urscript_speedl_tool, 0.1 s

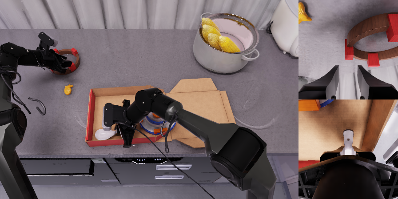R -106 673 282, -49 87 -5, 8 -1 -100, 14. L -338 641 574, 47 70 53, -74 0 67, 30. Camera 711, 0 85 52, 100 0 0

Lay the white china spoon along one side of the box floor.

speedl(in_tool([0.000, 0.000, 0.000, 0.00, 0.00, 0.00]), a=5) # right
rq_move(255) # right
speedl(in_tool([0.000, 0.000, 0.000, 0.00, 0.00, 0.00]), a=5) # left
rq_move(166) # left
